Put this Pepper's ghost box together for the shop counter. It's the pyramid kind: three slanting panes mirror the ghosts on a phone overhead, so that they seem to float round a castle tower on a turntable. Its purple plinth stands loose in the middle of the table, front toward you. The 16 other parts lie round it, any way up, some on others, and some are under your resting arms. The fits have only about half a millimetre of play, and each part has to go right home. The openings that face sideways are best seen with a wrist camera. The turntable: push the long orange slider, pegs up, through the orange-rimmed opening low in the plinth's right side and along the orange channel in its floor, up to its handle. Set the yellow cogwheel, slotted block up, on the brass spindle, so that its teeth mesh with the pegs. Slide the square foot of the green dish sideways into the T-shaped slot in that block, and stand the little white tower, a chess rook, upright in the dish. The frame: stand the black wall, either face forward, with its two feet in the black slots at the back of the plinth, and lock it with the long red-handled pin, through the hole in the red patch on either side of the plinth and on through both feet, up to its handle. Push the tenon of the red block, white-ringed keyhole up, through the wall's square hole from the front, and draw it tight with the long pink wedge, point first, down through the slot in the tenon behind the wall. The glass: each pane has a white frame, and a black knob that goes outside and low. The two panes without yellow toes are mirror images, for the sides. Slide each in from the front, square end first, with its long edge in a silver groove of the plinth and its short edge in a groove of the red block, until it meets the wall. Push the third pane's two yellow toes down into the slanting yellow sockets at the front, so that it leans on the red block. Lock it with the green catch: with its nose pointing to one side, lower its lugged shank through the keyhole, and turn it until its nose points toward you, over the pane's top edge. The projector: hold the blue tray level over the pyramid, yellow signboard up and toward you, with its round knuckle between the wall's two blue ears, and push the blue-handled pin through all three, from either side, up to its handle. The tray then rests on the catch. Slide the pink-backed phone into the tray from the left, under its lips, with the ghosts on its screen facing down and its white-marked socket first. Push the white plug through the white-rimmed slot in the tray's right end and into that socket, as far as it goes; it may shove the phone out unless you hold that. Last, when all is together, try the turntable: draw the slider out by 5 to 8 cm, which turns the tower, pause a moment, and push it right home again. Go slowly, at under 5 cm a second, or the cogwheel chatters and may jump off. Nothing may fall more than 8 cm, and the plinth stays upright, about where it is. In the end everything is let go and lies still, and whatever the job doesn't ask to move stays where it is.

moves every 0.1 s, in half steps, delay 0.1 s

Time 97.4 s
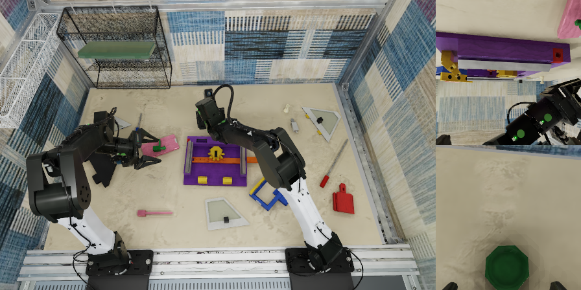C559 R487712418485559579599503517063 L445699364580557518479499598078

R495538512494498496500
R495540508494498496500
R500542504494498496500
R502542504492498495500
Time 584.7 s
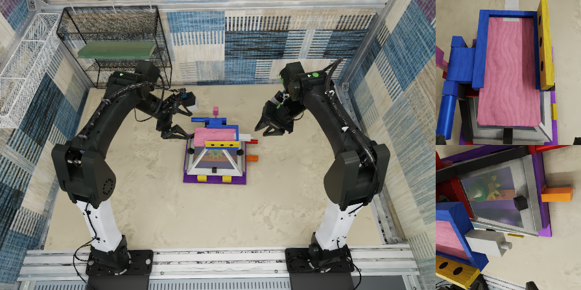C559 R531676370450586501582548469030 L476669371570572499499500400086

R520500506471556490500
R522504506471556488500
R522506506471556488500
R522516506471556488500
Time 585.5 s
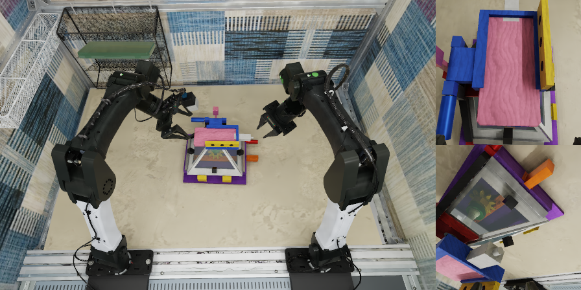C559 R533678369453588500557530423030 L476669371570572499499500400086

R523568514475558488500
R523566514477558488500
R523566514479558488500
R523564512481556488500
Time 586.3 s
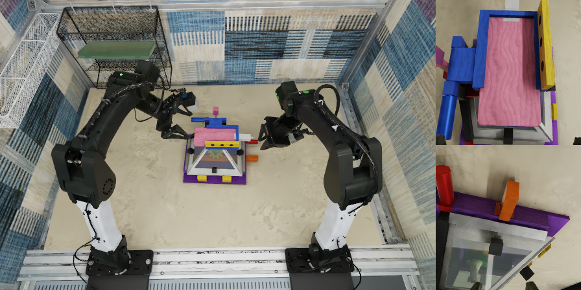C559 R535696368456590499517507402030 L476669372570572500499500400086

R522526506493526489500
R522530502493524487500
R522528502493524487500
R522528502493522489500
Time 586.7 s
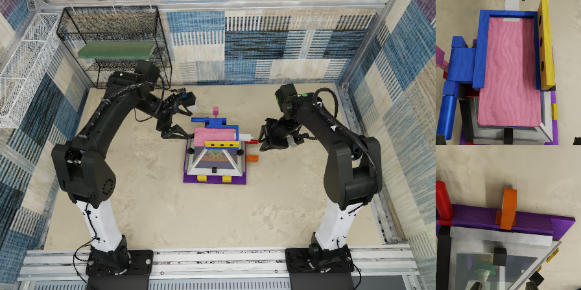C559 R535698368457590500507503400030 L476669372570572500499500400086

R520526500493522489500
R520522500495518490500
R520516502497514490500
R518510503499510490500
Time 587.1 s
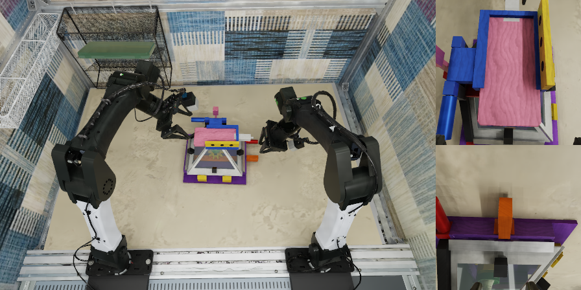C559 R536701368457590500500500400030 L476669372570572500499500400086

R518508501499508490500
R518508501499506490500
R518510499499506490500
R516508499499504492500
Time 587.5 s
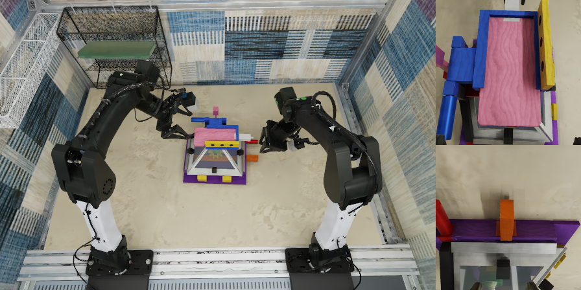C559 R536701368458591500498500400030 L476669372570572500499500400086

R512506499498504494500
R508502499
R504500498
hold
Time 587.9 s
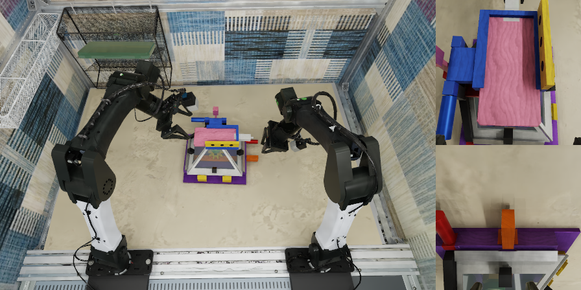C559 R538702368461592501496499400030 L476669372570572500499500400086

hold
hold
R488526499
R478548500
R476550502
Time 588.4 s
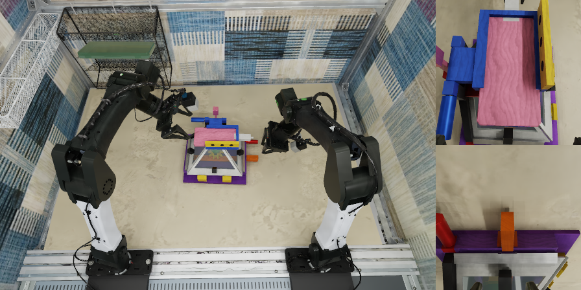C559 R538703368462592501496499400030 L476669372570572499499500400086

R473552508
R471548510
R473546508
R477538508
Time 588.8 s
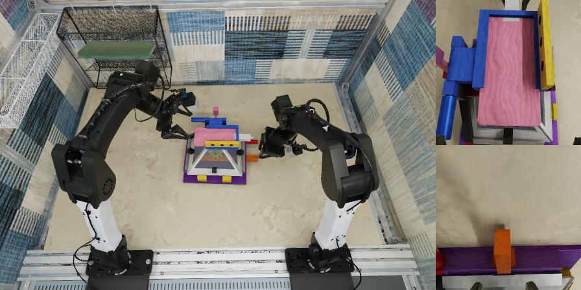C559 R536711367462592500494498400030 L476669372570572499499500400086

R479532510
R479528508
R479528506
R482526503
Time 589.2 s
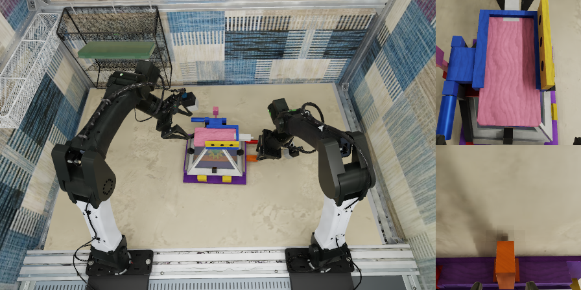C559 R535715368461592501494499400030 L476669372570572499499500400086

R484526503
R484526503
R484526501
R486522501
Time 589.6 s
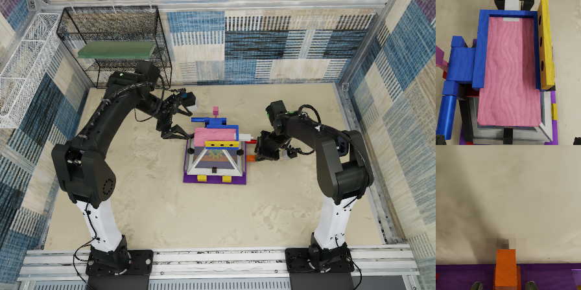C559 R534717368461592502494499400030 L476669372570572499499500400086

R488516501
R488512501
R490510501
R490512499
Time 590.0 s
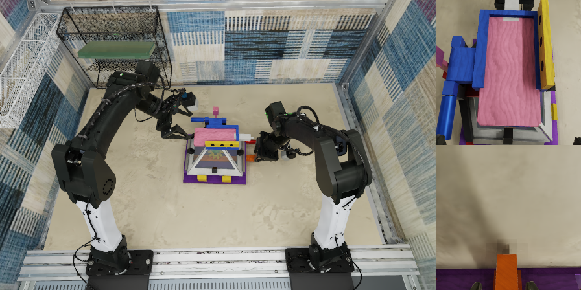C559 R533718368461592502494499400030 L476669372570572499499500400086

R490512499
R490510499
R494506500
hold
hold
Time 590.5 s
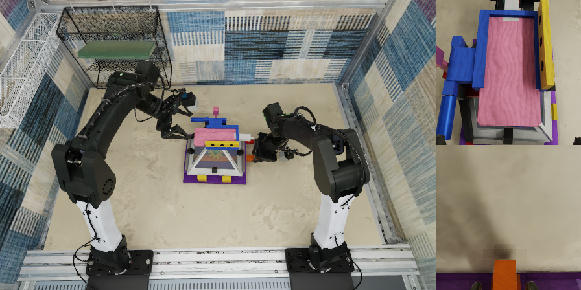C559 R532720368461592501495499400030 L476669372570572499499500400086

hold
hold
R500500500500500500470
R500502502500500500470
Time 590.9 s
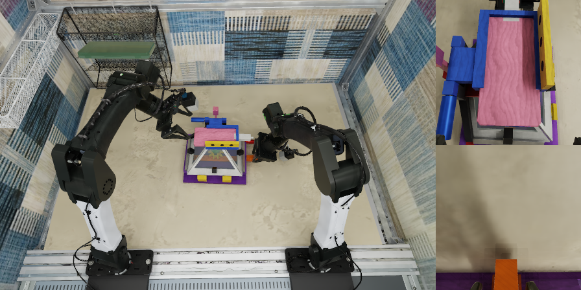C559 R532720368461592501495499400022 L476669372570572499499500400086

R500502502500500500487
R500502502500500500487
R500500504502500500487
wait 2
L507508487505500508460
L512516473511500519460
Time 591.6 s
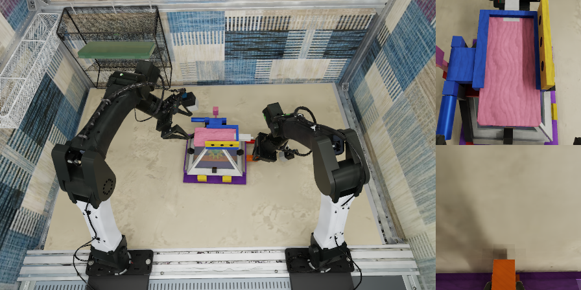C559 R532720368461592501495499400014 L476669371570572500499500400077

L511522461522496530460
L511514457533494535460
L503510462541486535463
L496510476547480536484
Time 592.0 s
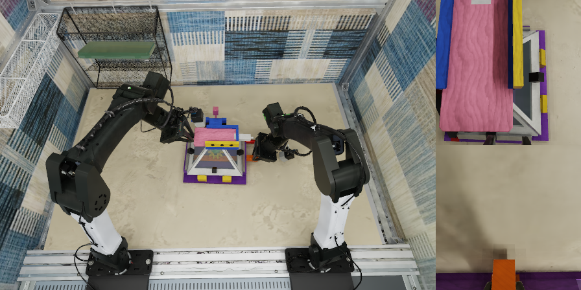C559 R532720368461592501495499400014 L478674363561579501497504400017

L489520487550476532500
L486528497550472528500
L485546507546472522500
L491554517543474515500
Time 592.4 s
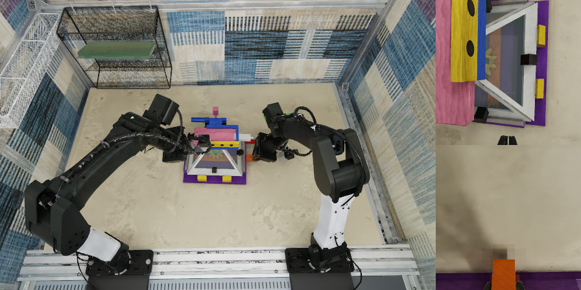C559 R532720368461592501495499400014 L477681352544587522499525403000

L496548526537478509500
L499534532532482503500
L503520532528486498500
L504514526526488496500
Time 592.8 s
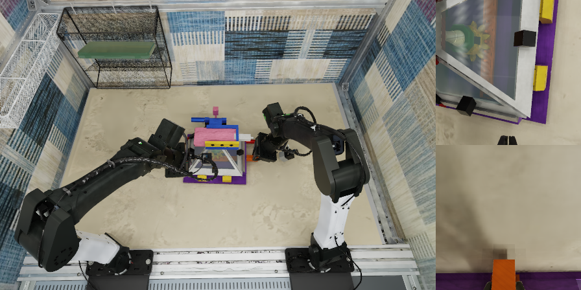C559 R532720368461592501495499400014 L475693350535587534503535406000

L503530514524488498500
L498546504524488498500
L499530508522490498500
L497528510524490496500
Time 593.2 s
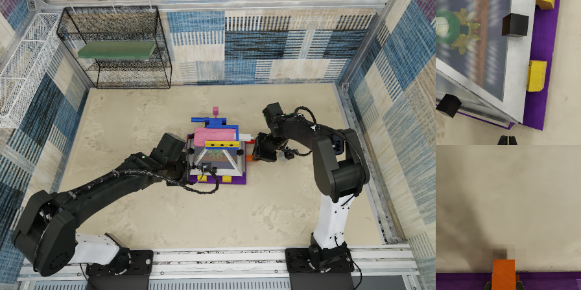C559 R532720368461592501495499400014 L473702348532586539505540409000

L499526512529490494500
L498536504527490494500
L499544510522490496500
L508534527523490494500
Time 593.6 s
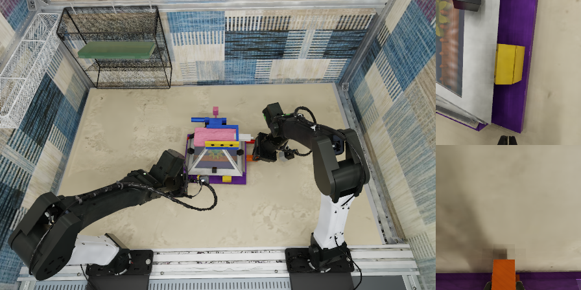C559 R532720368461592501495499400014 L471711344530585544505545411000

L513520535523490492500
L515516537517492493500
L517512541515492493500
L515504537512494495500
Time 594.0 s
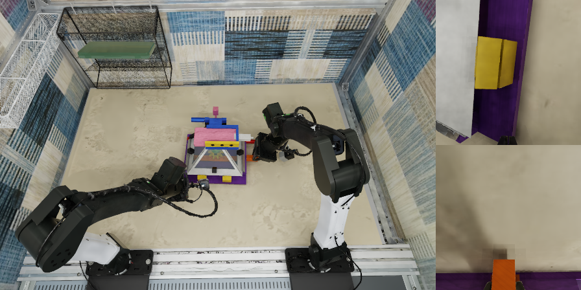C559 R532720368461592501495499400014 L470718345529582550507550414000

L512506531510494495500
L508506527510494495500
L506504523508494497500
L501510514506494498500
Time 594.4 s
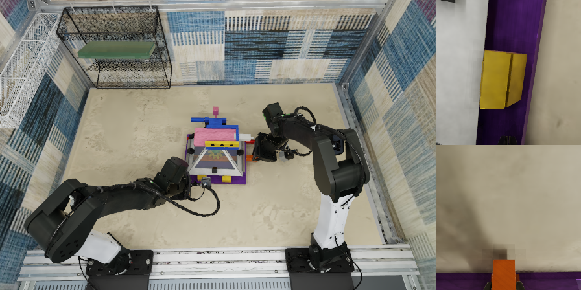C559 R532720368461592501495499400014 L472720347531580551508552415000

L499510510506496498500
L499512510506496498500
L497514508504496498500
L498516506504496500500
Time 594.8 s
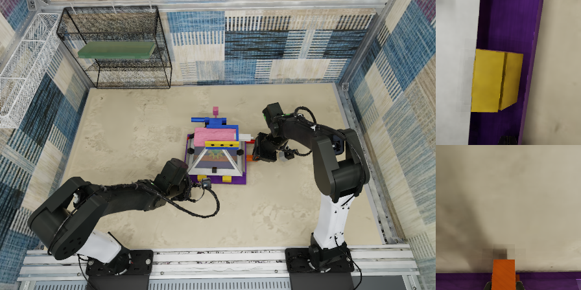C559 R532720368461592501495499400014 L472721348531579552509553415000

L496520502
L496518500
L492518499
L490520497498496504500
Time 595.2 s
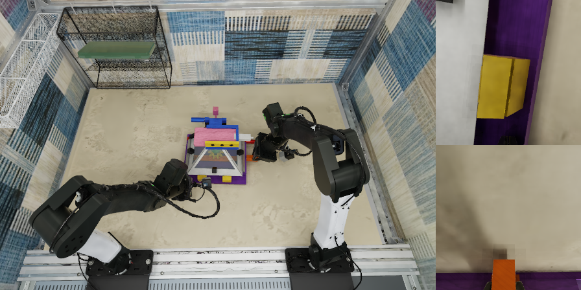C559 R532720368461592501495499400014 L473721349533577555510555417000

L490520497498496504500
L490520497498496504500
L488518495496496506500
L489518491494496506500
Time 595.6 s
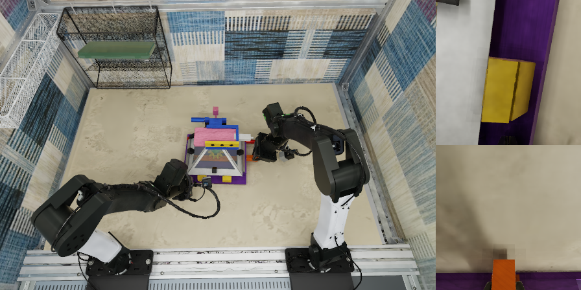C559 R532720368461592501495499400014 L473721349533576556511556418000

L487518489494498506500
L489518489494498506500
L489518487492498505500
L489518487492500505500
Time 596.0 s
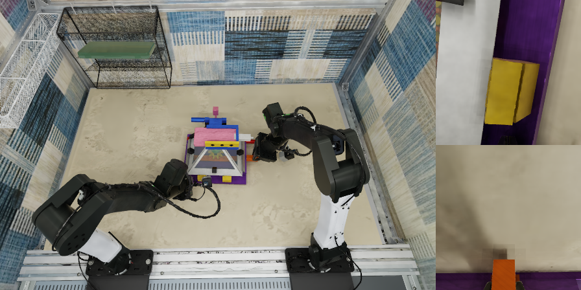C559 R532720368461592501495499400014 L473721350533575557512556418000

L489518487492500505500
L491516487494500506500
R508500501500500498508 L491516485493500508500
R514498501 L489518485491500507500
R518498499 L489518485491500507500
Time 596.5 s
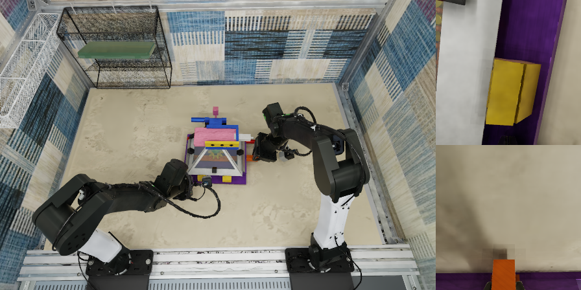C559 R532720368461592501495499400014 L473721350533575557512557418000

R520498498 L489516487492500505500
R526500496 L491516487494500506500
R532498497 L491516487494500506500
R536498497 L491516487492500505500
R542498495498500494500 L489518487492500505500
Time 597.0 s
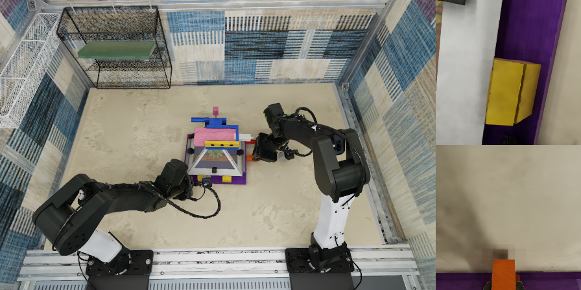C559 R532720368459591501495499400014 L473721350533575557512557418000

R548498496498502494500 L489518485492500505500
R555498494499502492500 L491516487494500506500
R561498495499502490500 L491516485492500505500
R565498495499502488500 L489518487491500507500
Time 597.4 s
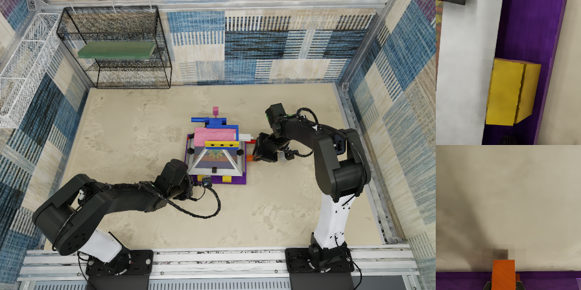C559 R532720368456590501496499400014 L473721350533575557512557418000

R571498496499502486500 L489518485491500507500
R577498496499502484500 L491516487494500506500
R583498496499502482500 L491516487494500506500
R587498495500502480500 L489516487494500506500
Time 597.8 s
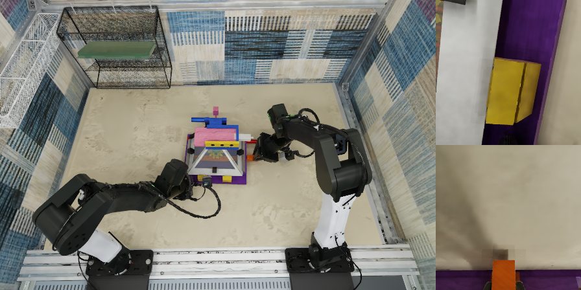C559 R532720368454589501496499400014 L473721350533575557512557418000

R587498493500502480500 L489516487491500507500
R583498492500502478500 L489516487491500507500
R581498492500504478500 L489516487493500508500
R585498493500504478500 L489516487494500506500
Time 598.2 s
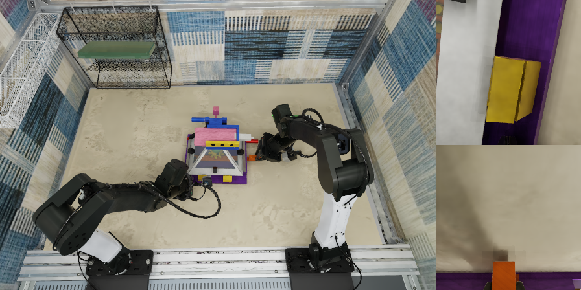C559 R534720368452588501497499400014 L473721350533575557513557419000

R591498491500504476500 L489516487494500506500
R591498491498504474500 L489516487494500506500
R595498491498504474500 L489516487492500505500
R599498490498504472500 L489516487493500508500
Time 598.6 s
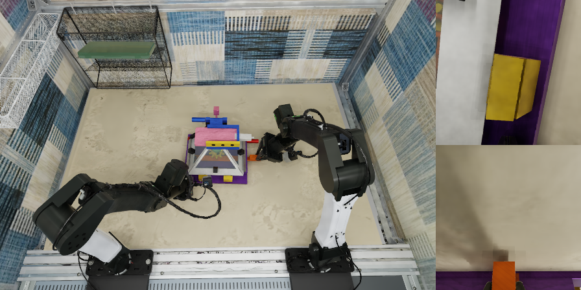C559 R535720368450587501497499400014 L474721350533575557513557419000

R595498489498504472500 L489516487493500508500
R583496490498504472500 L489516487493500508500
R575496490498504474500 L487516487491500507500
R573496492498504474500 L487516489491500507500
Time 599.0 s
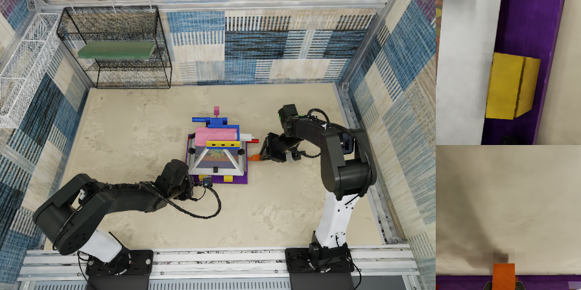C559 R538720368451587501497499400014 L474721350533575557513557419000

R573496492498504474500 L487516487491500507500
R571496492498504474500 L489516487493500508500
R571496492498504474500 L489516485491502507500
R569496491498504474500 L489516487491500507500
R569496491498504474500 L489516487491500507500
R569496491498504474500 L489516487491502507500
R569496491498504474500 L489516487491500507500
R567496491498504474500 L489516487493500508500
R567496491498504474500 L489516485493502508500
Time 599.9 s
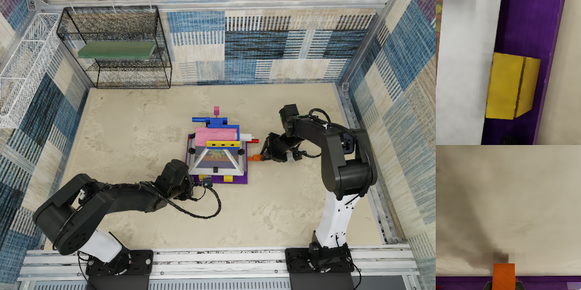C559 R539720368451587501497499400014 L474721350533575557513557419000

R567496491498504474500 L489516487491500507500
R567496491498504474500 L487516487491500507500
R565496491498504474500 L489516487491500507500
R565496491498504474500 L489516487491500507500
R563496491498504474500 L489516487491500507500
R549496492500502478500 L487516487493500508500
R533494493499502484500 L487516487491500507500
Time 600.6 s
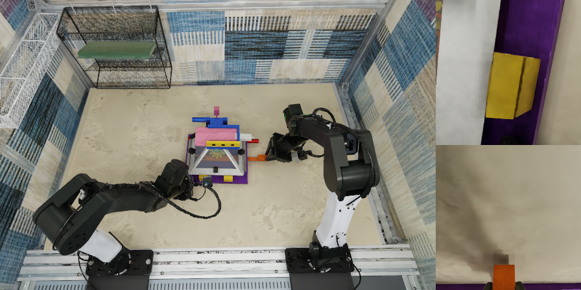C559 R544720368455589501496499400014 L474721350533575557513557419000

R508494495499500492500 L487516487491500507500
R492496495 L489516487494500506500
R482496497 L489516487494502506500
R480496496500500506500 L489516487494502506500
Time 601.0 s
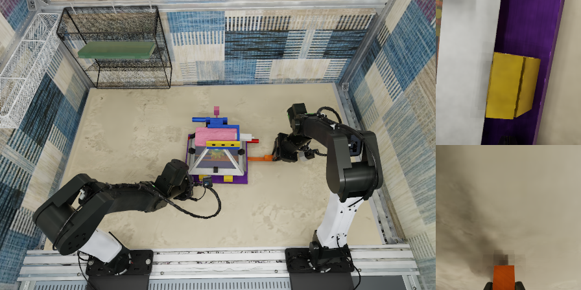C559 R550720368465593502495500400014 L474721350533575557512557419000

R482496497499500508500 L489516487494502506500
R484496499499500508500 L491516485494502506500
R486494499499500508500 L491516485494502506500
R486496499500500506500 L489516487494502506500
R486496499500500506500 L489514487494502506500
R488496499500500506500 L491516485494502506500
R490496499 L491516485494502506500
R494498502 L489516487494502506500
R498500504500498506500 L489516487494502506500
R496500506499496508500 L491516485494502506500
R494498506499496510500 L489516485494502506500
R486498505499494510500 L489516487494502506500
R478498504499494510500 L491516485494502506500
R473500506499494510500 L491516485494502506500
R467498505499494510500 L491516485494502506500
R463498505499494510500 L489516487494502506500
R465500505499496510500 L489516487494502506500
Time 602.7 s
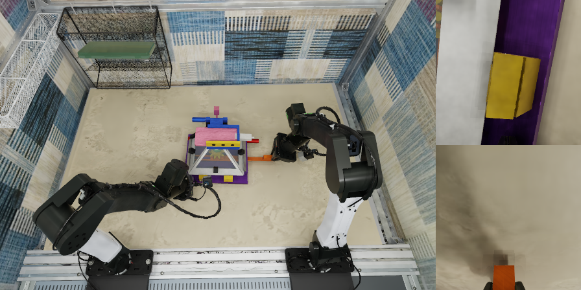C559 R549720368464593502495500400014 L474721350533575557512557419000

R467502505499496508500 L491516485494502506500
R467502505499496508500 L491516485494502506500
R467502505499496508500 L491516485494502506500
R465502505499496508500 L489516487494502506500
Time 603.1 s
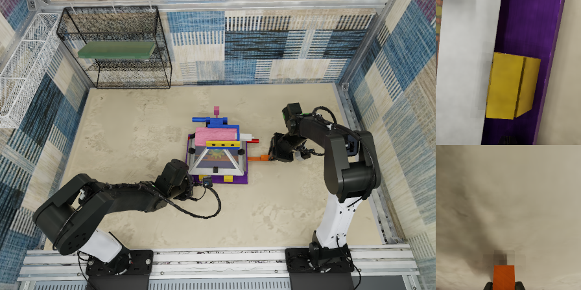C559 R546720368464593502495500400014 L474721350533575557512557419000

R463502505499496508500 L489516487494502506500
R461502507499496508500 L491516485494502506500
R461502507497496508500 L489516485494502506500
R461502507497496510500 L491516485494502506500
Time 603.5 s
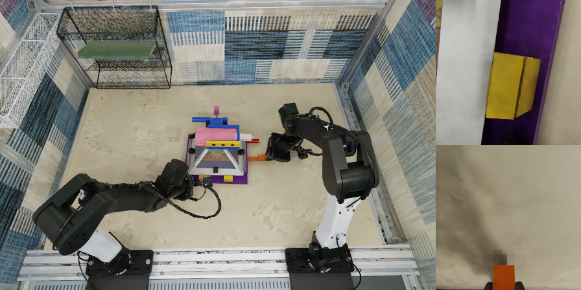C559 R544720368465594502495501400014 L474721350533575557512557419000

R459502507497496510500 L491516485494502506500
R461502507499496510500 L491516485494502506500
R461502507499496510500 L491514487494502506500
R459502507499496510500 L489516487494502506500
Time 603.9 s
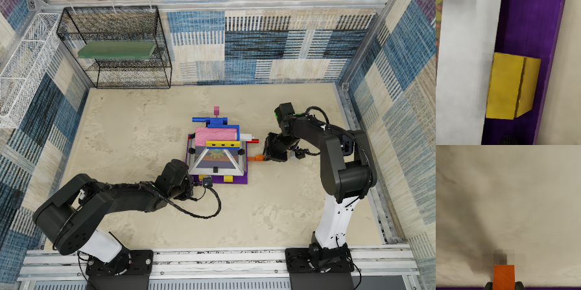C559 R541720368465594502495500400014 L474721350533575557512557419000

R459502507499496510500 L491514487494502506500
R459502507499496510500 L491516485494502506500
R457502507499496510500 L491514487494502506500
R457502507497496510500 L489514487494502506500
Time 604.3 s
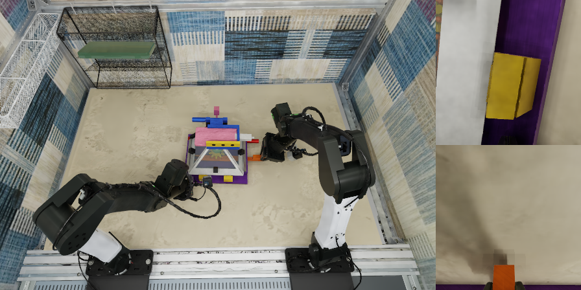C559 R539720368465594502495501400014 L473721350533575557512557419000

R457502507497496510500 L491514487494502506500
R459502507497496510500 L489516487494502506500
R467502507499496510500 L489516487494502506500
R475502506499496510500 L491514487494502506500
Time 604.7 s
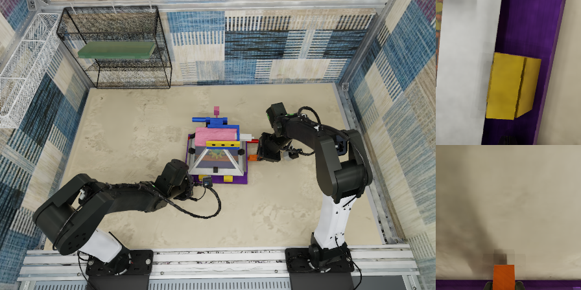C559 R536720368465594502495500400014 L473721350533575557512557419000

R477502506499496510500 L491514487494502506500
R477502506499496510500 L491514487494500506500
R477502506499496510500 L489514487494502506500
R477502506499496510500 L491514487494500506500
R482502505499496508500 L491514487494502506500
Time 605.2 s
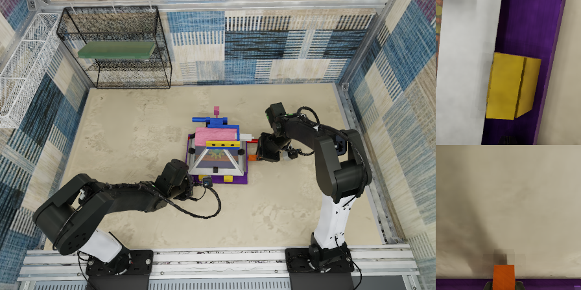C559 R535720368464593502495500400014 L473721350533575557512557419000

R490502503500496506500 L491514487494502506500
R490502503500496506500 L491514487494502506500
R490502503500496506500 L489514487494500506500
R492502503502496506500 L491514487494502506500
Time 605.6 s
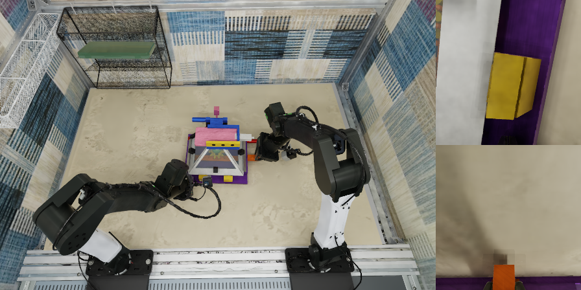C559 R534720368463593501495499400014 L473721350533575557512557419000

R492502503502496504500 L491514487494502506500
R492500503 L491514487494502506500
R492500503 L489514487494500506500
R492500503 L489514487494500506500
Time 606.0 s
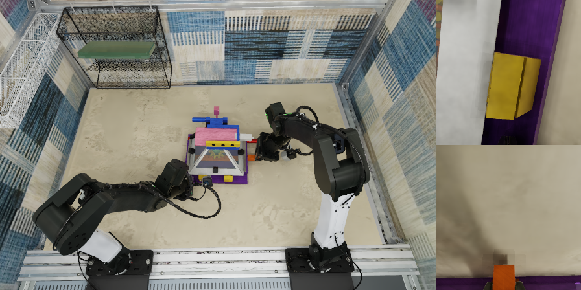C559 R534720368462593500495498400014 L473721350533575557512557419000

R492500503 L491514487494502506500
R492500503 L491514487494502506500
R492500503 L491514487494502506500
R492500503502498502516 L489514487494500506500
R492500503502498502516 L491514487494502506500
R502502502502498498510 L489514487494500506500
R526506498499502488500 L491514487494502506500
